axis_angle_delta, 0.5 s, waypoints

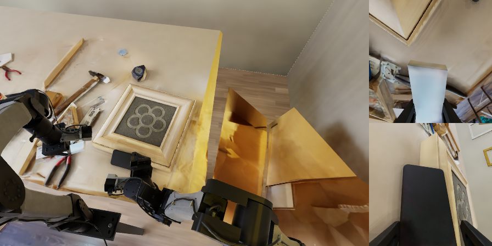R 202 202 45, 69 62 -37, 54 -10 83, 81. L 205 437 86, -1 0 -100, -89 -47 1, 34. Camera -2 -16 715, 52 8 -85, 16 -99 0

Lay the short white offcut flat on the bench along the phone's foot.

right position: -3.2 0.1 -0.3; rotation: -0.82 0.56 -0.12 1.8
left position: -0.1 -0.2 0.0; rotation: -0.11 0.16 -0.98 0.6; gripper: 2.1
